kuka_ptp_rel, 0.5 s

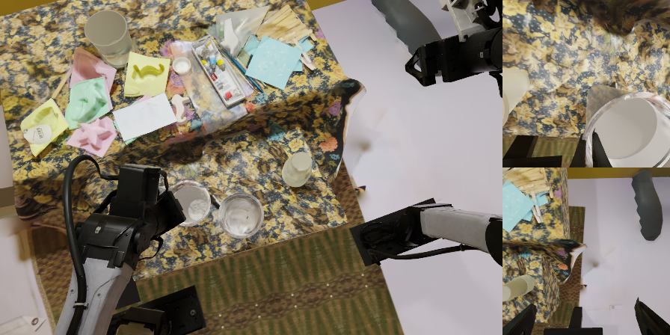R joints -14 78 100 -84 -6 -11, 278 -357 324, 48 0 -88, -2 -100 -1, 92. L joints -28 69 54 -59 3 -37, 212 190 140, 23 -17 -96, 14 -97 20, 5. Camera 68 59 848, 24 -9 -97, -33 -94 0

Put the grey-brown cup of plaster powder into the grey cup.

L: PTP_REL {A1 -7.80, A2 -0.77, A3 20.13, A4 -15.28, A5 -5.42, A6 -9.35}
L: GRIP(0.0)
